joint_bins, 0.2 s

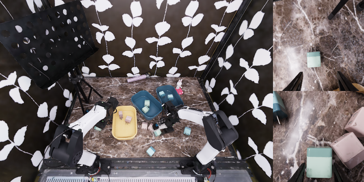R joints 27 97 53 -44 -30 -85, 211 -105 23, -20 45 -87, 92 38 -1, 50. L joints -20 82 55 -62 -30 -96, 249 300 90, 17 46 -87, 96 -26 5, 64. Camera -129 59 867, 64 0 -77, 0 -100 1

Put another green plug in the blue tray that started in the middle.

128 128 128 128 128 128 135 129 129 124 134 128 132 173
